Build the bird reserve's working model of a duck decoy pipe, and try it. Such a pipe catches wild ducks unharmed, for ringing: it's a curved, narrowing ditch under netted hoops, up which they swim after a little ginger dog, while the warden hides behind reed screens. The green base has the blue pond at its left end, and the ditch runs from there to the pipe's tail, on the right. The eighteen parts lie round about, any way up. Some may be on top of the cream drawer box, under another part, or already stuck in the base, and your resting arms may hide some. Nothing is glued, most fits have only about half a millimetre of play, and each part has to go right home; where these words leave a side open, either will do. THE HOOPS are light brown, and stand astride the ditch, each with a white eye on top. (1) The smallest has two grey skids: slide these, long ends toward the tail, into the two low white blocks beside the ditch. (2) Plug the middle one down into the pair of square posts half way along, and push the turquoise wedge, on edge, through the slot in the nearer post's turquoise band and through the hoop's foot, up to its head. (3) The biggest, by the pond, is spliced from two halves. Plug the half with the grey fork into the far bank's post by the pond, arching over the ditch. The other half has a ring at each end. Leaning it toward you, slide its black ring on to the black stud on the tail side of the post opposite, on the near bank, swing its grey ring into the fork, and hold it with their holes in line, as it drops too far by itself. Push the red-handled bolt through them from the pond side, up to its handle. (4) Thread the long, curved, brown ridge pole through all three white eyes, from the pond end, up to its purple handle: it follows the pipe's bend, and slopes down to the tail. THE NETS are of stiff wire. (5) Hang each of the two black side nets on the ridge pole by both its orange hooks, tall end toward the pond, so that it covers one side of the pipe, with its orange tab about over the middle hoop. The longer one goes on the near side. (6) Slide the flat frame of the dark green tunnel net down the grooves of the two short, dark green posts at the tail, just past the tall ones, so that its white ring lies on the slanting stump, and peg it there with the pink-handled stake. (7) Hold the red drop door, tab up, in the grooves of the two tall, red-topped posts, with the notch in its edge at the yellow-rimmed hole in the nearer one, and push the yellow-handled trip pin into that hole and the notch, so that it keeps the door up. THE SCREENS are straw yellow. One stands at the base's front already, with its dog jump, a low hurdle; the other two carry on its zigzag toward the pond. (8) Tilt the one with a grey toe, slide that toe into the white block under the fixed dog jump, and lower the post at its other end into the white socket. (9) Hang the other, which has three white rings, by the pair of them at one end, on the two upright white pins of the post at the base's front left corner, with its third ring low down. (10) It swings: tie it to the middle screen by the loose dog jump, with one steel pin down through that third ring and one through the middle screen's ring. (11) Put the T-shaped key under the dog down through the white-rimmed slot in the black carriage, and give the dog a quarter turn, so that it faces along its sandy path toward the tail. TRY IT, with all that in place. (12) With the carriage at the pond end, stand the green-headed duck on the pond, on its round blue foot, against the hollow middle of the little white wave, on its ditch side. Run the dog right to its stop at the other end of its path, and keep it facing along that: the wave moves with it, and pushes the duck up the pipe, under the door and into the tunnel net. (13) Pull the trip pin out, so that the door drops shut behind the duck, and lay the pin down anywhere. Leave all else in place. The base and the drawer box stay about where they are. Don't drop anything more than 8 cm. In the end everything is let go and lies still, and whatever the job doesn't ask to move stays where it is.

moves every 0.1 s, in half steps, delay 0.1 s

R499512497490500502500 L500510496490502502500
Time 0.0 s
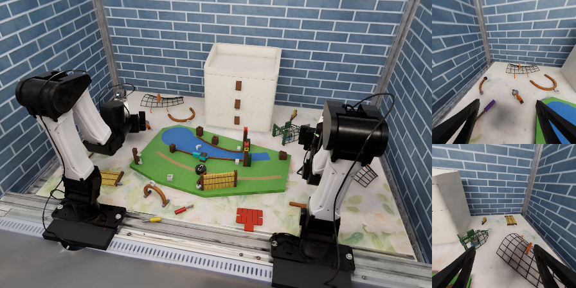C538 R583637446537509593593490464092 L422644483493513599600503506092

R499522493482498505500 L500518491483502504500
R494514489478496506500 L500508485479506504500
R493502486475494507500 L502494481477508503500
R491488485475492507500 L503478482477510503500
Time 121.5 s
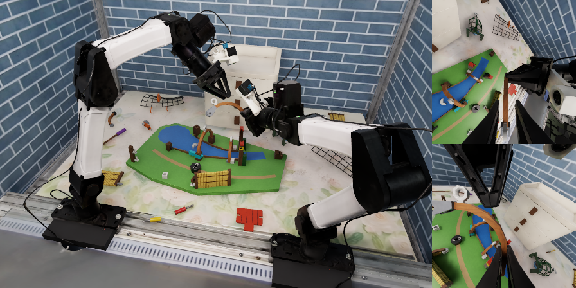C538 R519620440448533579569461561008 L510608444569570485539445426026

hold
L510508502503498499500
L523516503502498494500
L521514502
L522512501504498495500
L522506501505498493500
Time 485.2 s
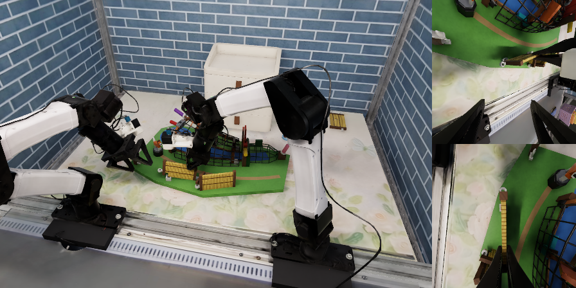C538 R479657421461592505502495600008 L447649413557582512581447477075

hold
R499498502
R499498502497498501494
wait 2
R496498498
R494498498
R494498498
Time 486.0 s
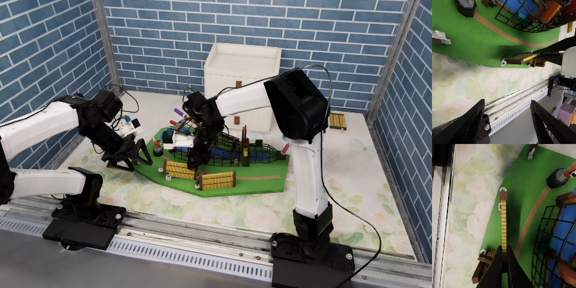C538 R479657422461592505501495600008 L447649413557582512581447477075

R496498500
R495498502
R497500503
hold
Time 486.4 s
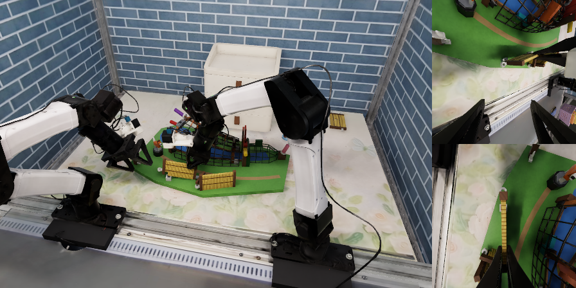C538 R479655422460591505501495600008 L447649413557582512581447477075

R500506500
R501508498
R502508501
R500506500
R500506500
hold
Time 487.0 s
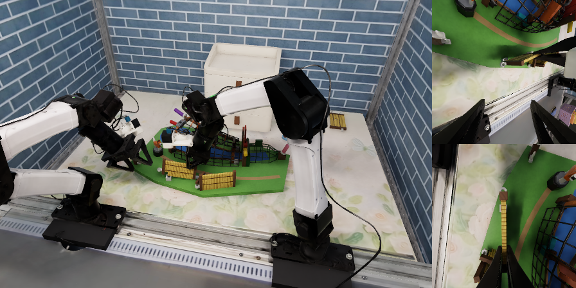C538 R479656422460592504501496600008 L447649413557582512581447477075

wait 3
R503500499
R504502500501502498494
R507502499
R510504498502502496494
R512504498
R514506497501502494494
R514506497501502494494
R514506497501502494494
R513506499501502494494
R513506499
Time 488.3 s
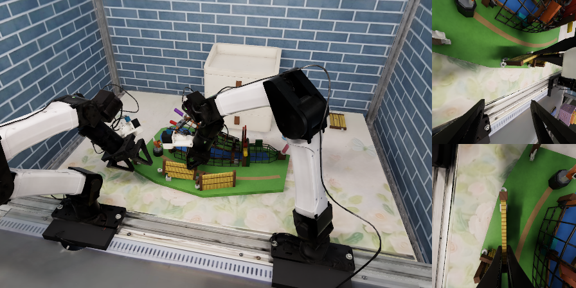C538 R479656422461592504501496600008 L447649413557582512581447477075

R512504498
R509504500
R509504500
R507504499
R507502499
R507502499
R507502499
R506502496
R506502496
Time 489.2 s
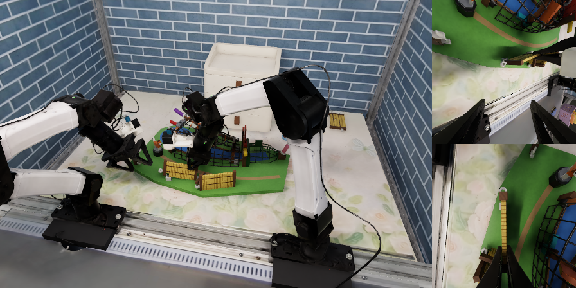C538 R479657422462592504501496600008 L447649413557582512581447477075

R505502498
R504500500
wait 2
R505500498
R509502500
R507502499
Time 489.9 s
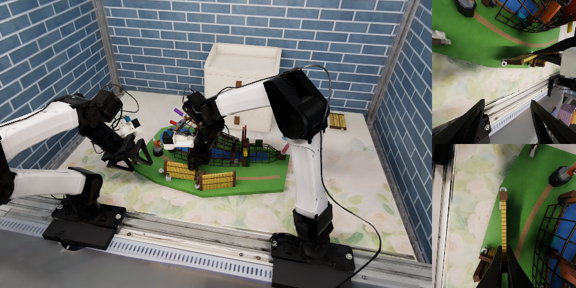C538 R480657422462592504502496600008 L447649413557582512581447477075

hold
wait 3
R504500500
R509502500
R513502501502500501494
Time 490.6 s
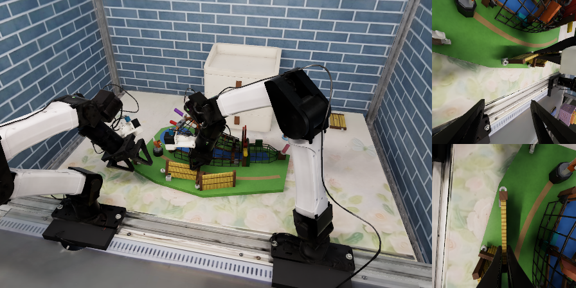C538 R481657422463593505502496600008 L447649413557582512581447477075

R510502502
R506502502
hold
hold
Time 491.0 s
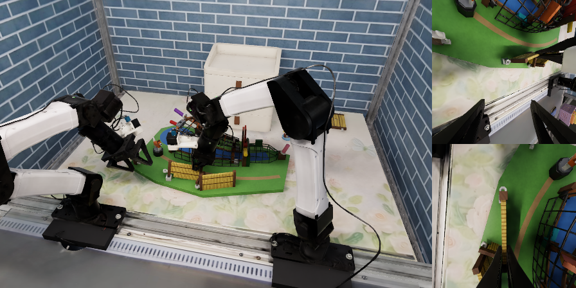C538 R483657421463593505502495600008 L447649413557582512581447477075

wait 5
R500504500499498497494
R499504497
R499504497
R496502498500498496494
R496502500
R496502500
R496502500
R496502498
R496502498
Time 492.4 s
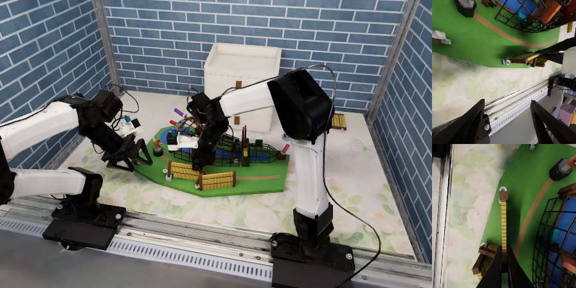C538 R483657421463593505501495600008 L447649413557582512581447477075

hold
hold
hold
hold
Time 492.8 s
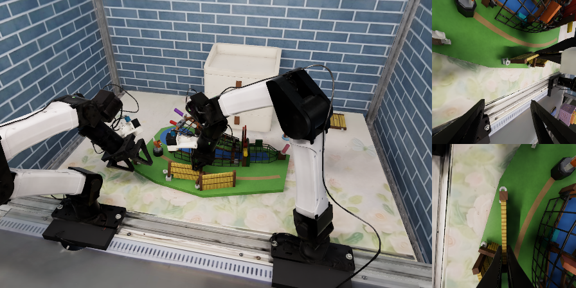C538 R483657421464593505501495600008 L447649413557582512581447477075

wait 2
R499502502499500497494
hold
R499500502500502496494
hold
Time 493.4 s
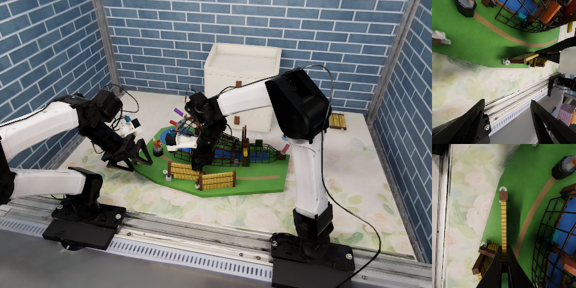C538 R483657421465594504501496600008 L447649413557582512581447477075

R499500502502502496494
R499500502501502494494
R499500502501502494494
R499500502501502492494
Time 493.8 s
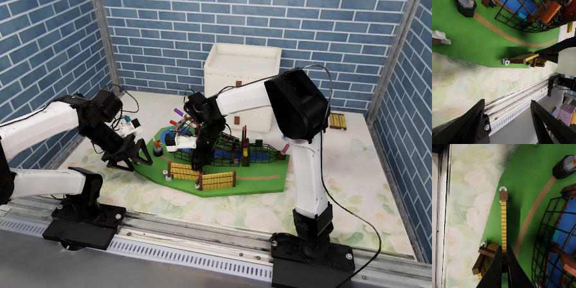C538 R482657421467594504500496600008 L447649413557582512581447477075

R499502502501502492494
R499500502500502489494
R499500502500502489494
R499502502500502489494
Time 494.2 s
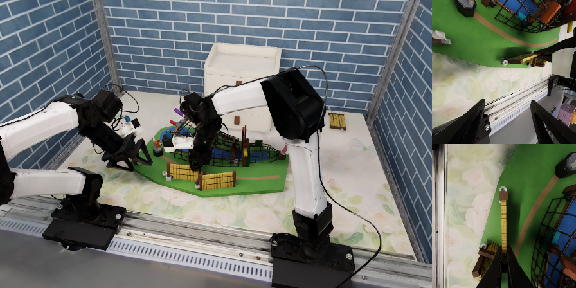C538 R482658421472596504501496600008 L447649413557582512581447477075

R499500502500500489494
R500502500500500489494
R503504499500500489494
R503504499501500494494
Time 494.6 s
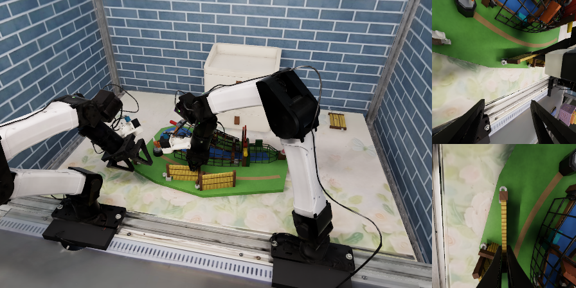C538 R481658421476597504500496600008 L447649413557582512581447477075

R504504500
R504504500
R503504499
R503504499
R503504497
R503504499
R503504499
R503504499
R503502499
R503502499
R503502499
R501502498
R501502498
hold
R503502499
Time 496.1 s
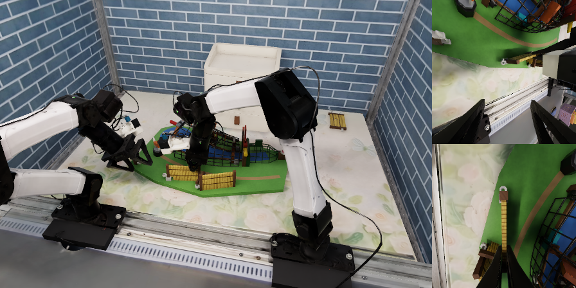C538 R481658421478597504500496600008 L447649413557582512581447477075

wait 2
R501502498498500499514
R501502498498500499509
R500502496498500499506
R487488499500500509500
R480480502503500512500
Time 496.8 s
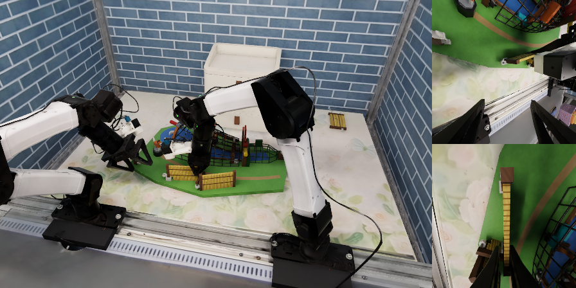C538 R484661421485599503500497600016 L447649413557582512581447477075

R481480503503500514500
R481480503503500512500
R494468499500500509500
R507454494
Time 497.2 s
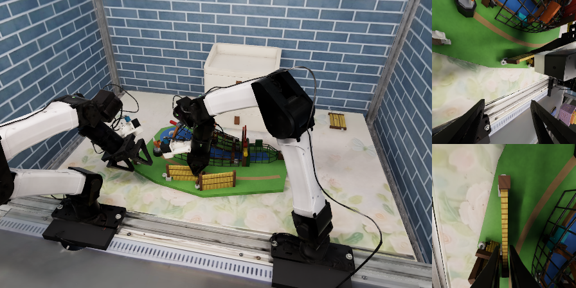C538 R483660421482598504500496600016 L447649413557582512581447477075

R519432491497500501540
R524414491496500498540
R531390494494500498540
R537376496496502498523
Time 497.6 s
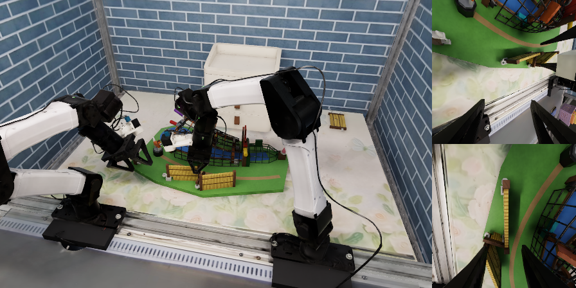C538 R485650421482598503501497600064 L447649413557582512581447477075

R549364502497508501514
R559358506498514504500
R570368530500526509500
R576378550504536515500
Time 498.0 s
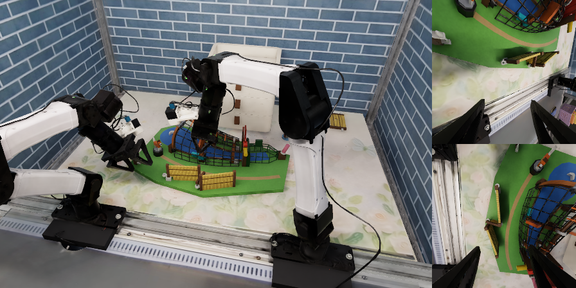C538 R490628425477597508509494599077 L447649413557582512581447477075

R586408574505546518500
R587428590507552518500
R590448600508556521500
R589458606510556522500
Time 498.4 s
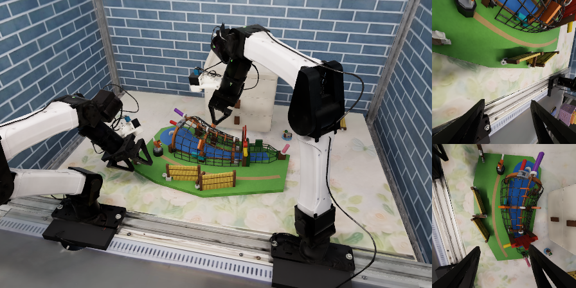C538 R505616440473594520535491593077 L447649413557582512581447477075

R589470611512556523500
R590472615516554522500
R593480617517552521500
R598488616517550521500
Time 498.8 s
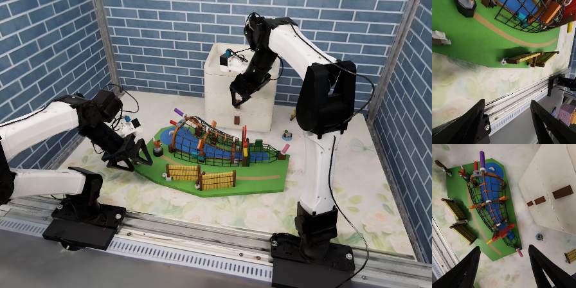C538 R522612455473590534562490578077 L447649413557582512581447477075

R602496616516550518500
R608502612517548516500
R612502608518546514500
R617502603518546514500
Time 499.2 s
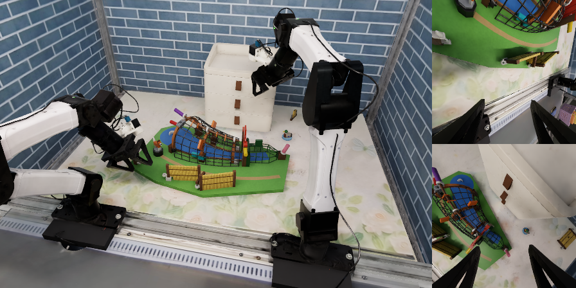C538 R541613469478586546581490558077 L447649413557582512581447477075

R623504599519544512500
R627508594519544512500
R630516587519542511500
R634518584520542509500
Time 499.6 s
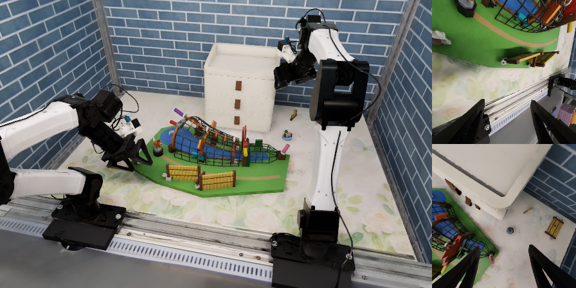C538 R562616480486582555593491537077 L447649413557582512581447477075

R636524579521540507500
R638530575521540507500
R640538569521540507500
R642546564520538504500
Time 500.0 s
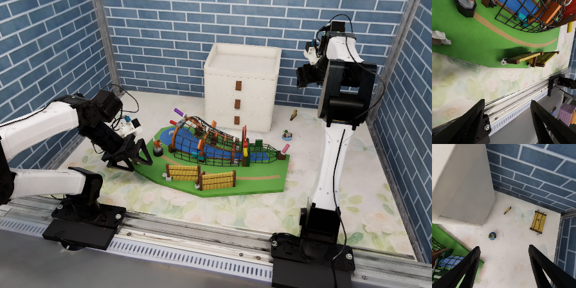C538 R580620488495578562598492518077 L447649413557582512581447477075

R638560558520538504500
R636574553518536503500
R626592546518534503500
R621604544517532501500
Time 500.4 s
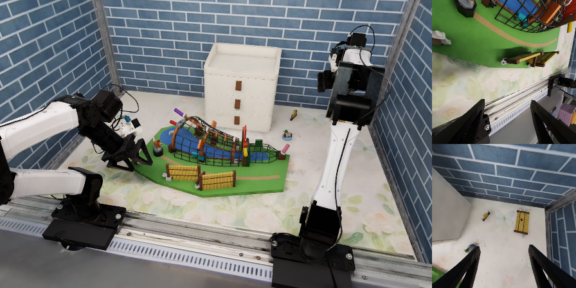C538 R604630494507573568600494497077 L447649413557582512581447477075

R606622542515530500500
R595630543515528500500
R572636544511522500500
R557638544506518501500
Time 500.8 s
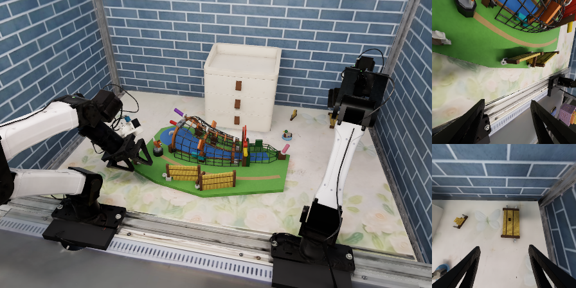C538 R616650497513572568599497485077 L447649413557582512581447477075

R539608545504512500500
R526576546505510498500
R524528541509508495500
R522494536512506492500
